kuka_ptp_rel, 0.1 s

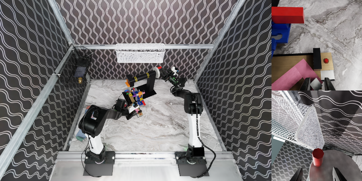R joints 2 145 102 73 -45 102, 621 -166 247, 60 72 35, 34 16 -92, 44. L joints -22 104 42 13 36 31, 327 69 39, 29 -74 -61, -92 -38 3, 22. Camera -125 62 900, 63 0 -78, 0 -100 0

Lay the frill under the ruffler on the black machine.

R: GRIP(43.9)
L: PTP_REL {A1 1.96, A2 -2.51, A3 -0.29, A4 -2.45, A5 1.03, A6 1.12}
L: GRIP(44.1)
